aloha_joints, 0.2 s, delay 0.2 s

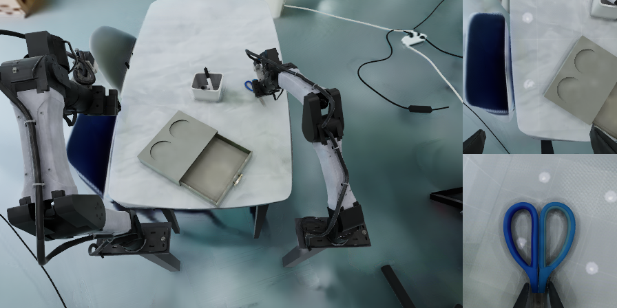R joints 17 148 126 -39 -3 0, 585 -120 16, 46 20 -86, 32 -95 -5, 14. L joints 12 78 99 -85 7 12, 279 351 307, 46 -2 -89, -2 -100 1, 92. Camera -175 28 853, 49 -3 -87, -3 -100 1
[0.208, 1.366, 1.733, -1.479, 0.124, 0.208, 1.00, 0.302, 2.579, 2.201, -0.673, -0.044, 0.001, 0.15]

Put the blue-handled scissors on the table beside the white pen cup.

[0.208, 1.366, 1.733, -1.479, 0.124, 0.208, 1.00, 0.304, 2.590, 2.223, -0.693, -0.037, -0.001, 0.32]
